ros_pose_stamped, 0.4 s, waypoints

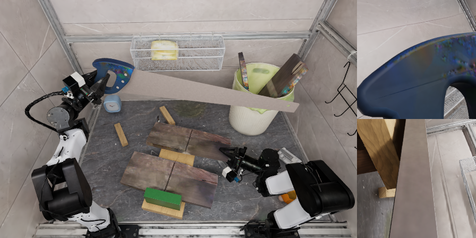R 285 -136 155, 50 86 -5, 20 -6 98, 19. L 388 291 487, 58 -68 44, -54 -73 -42, 27. Camera -134 34 876, 64 1 -77, 0 -100 -2
right_pose: {position: {x: 0.2854, y: -0.1361, z: 0.1553}, orientation: {x: 0.261, y: 0.675, z: 0.681, w: 0.111}}
right_gripper: {position: 0.0190}
left_pose: {position: {x: 0.3875, y: 0.2910, z: 0.4872}, orientation: {x: 0.412, y: -0.331, z: 0.834, w: 0.161}}
left_gripper: {position: 0.0267}

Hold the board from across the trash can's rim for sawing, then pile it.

right_pose: {position: {x: 0.2419, y: -0.0918, z: 0.2193}, orientation: {x: 0.124, y: 0.677, z: 0.724, w: 0.044}}
right_gripper: {position: 0.0000}
left_pose: {position: {x: 0.3982, y: 0.3989, z: 0.5121}, orientation: {x: 0.467, y: -0.327, z: 0.821, w: 0.022}}
left_gripper: {position: 0.0000}
